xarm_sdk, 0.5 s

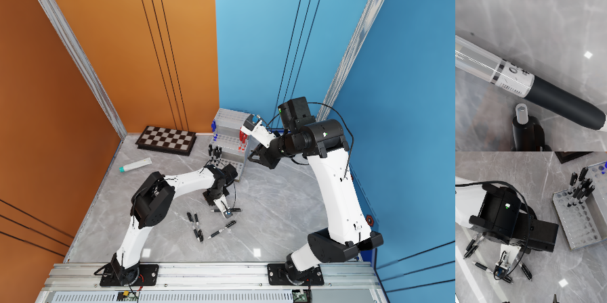R 264 -138 397, 36 56 -74, 83 -56 -3, 27. L 299 -5 13, 8 3 -100, -51 86 -2, 15. Camera -126 -55 878, 65 0 -76, 0 -100 0
right.set_servo_cartesian([263.8, -138.3, 397.0, -177.9, -42.0, 54.3])
right.set_gripper_position(238)
left.set_servo_cartesian([298.9, -5.1, 13.4, -178.8, 4.8, -149.2])
left.set_gripper_position(133)

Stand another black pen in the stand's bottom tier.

right.set_servo_cartesian([263.8, -138.4, 397.1, -178.0, -42.0, 54.4])
right.set_gripper_position(246)
left.set_servo_cartesian([346.7, -36.0, 103.4, -161.7, -9.2, -124.0])
left.set_gripper_position(0)
